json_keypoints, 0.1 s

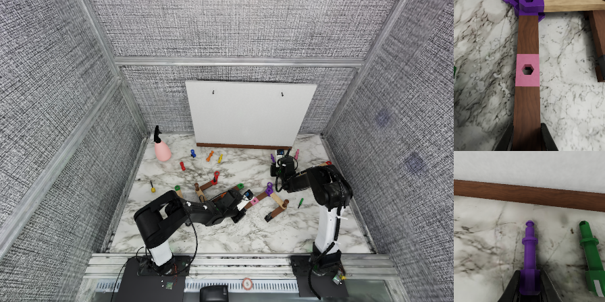R 498 -217 14, 85 10 -52, 11 -99 0, 19. L 235 -20 19, 37 -57 -73, -84 -55 0, 26. Camera -124 59 886, 64 0 -77, 0 -100 0
{"right": {"points": [396.0, -228.3, 76.4, 495.7, -197.4, 14.1, 500.1, -236.3, 14.1]}, "left": {"points": [190.6, 47.9, 107.2, 216.2, -32.8, 19.2, 254.4, -7.9, 19.3]}}

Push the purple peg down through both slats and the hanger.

{"right": {"points": [395.9, -228.4, 76.4, 496.2, -201.6, 14.2, 499.6, -232.2, 14.2]}, "left": {"points": [193.4, 47.7, 104.7, 230.6, -23.9, 15.3, 247.2, -12.7, 15.5]}}
